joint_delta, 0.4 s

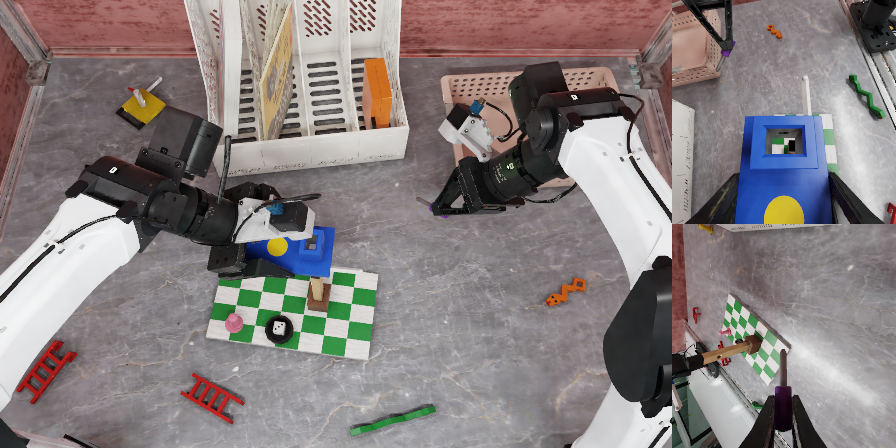R joints 8 111 95 -70 -39 -9, 360 -145 152, -4 63 -78, 31 -73 -61, 12. L joints -21 92 75 -51 42 67, 282 64 189, 0 -72 -69, -99 10 -10, 64. Camera 12 -6 847, 42 1 -91, 2 -100 -1

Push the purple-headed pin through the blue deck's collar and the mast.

R572526444425352320488 L498510489479509508459
